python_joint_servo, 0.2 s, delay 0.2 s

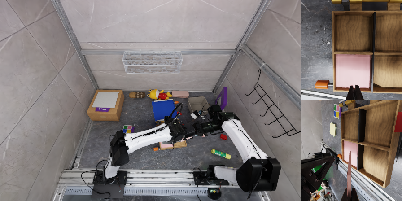R joints 2 73 60 -72 -50 0, 210 -169 208, 3 78 -63, 10 -63 -77, 3. L joints -71 113 108 -82 -21 -78, 188 -42 179, 36 7 -93, 14 -99 -2, 0. Camera -122 54 892, 65 1 -76, 1 -100 0
right.servo_j([0.029, 1.281, 1.055, -1.250, -0.879, -0.007])
right.gripper.move(0.003)
left.servo_j([-1.232, 1.977, 1.893, -1.427, -0.374, -1.361])
left.gripper.move(0.000)

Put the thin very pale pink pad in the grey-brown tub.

right.servo_j([0.027, 1.301, 1.089, -1.254, -0.867, 0.010])
right.gripper.move(0.000)
left.servo_j([-1.235, 1.977, 1.890, -1.416, -0.379, -1.356])
